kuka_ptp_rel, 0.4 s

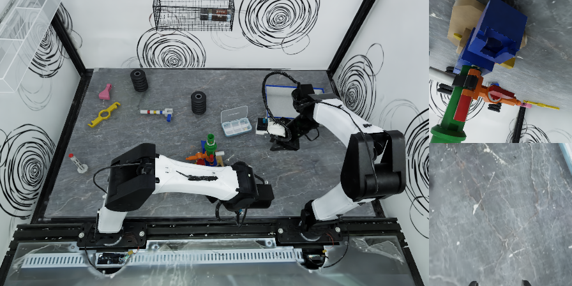R joints 5 86 59 -57 -25 -77, 265 -213 114, 6 41 -91, 99 -14 1, 32. L joints -85 114 86 -80 -46 46, 150 3 135, 69 28 -66, -56 79 -26, 22. Camera -196 20 860, 53 -4 -85, -3 -100 3

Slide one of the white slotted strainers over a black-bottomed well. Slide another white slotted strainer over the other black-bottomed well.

R: PTP_REL {A1 -4.21, A2 0.43, A3 2.10, A4 -3.15, A5 9.28, A6 -0.57}
R: GRIP(32.2)
L: PTP_REL {A1 1.54, A2 -1.87, A3 -1.61, A4 -0.94, A5 3.33, A6 -8.90}
L: GRIP(27.5)
